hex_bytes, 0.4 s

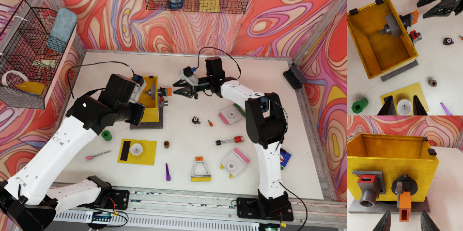R 7 728 530, -97 25 -1, -2 -5 100, 35. L -126 621 363, 24 82 53, 92 -1 -40, 25. Camera 853, 0 88 48, 100 0 0

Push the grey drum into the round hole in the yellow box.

8037FC8788057FD810A17800800800800800800B9D
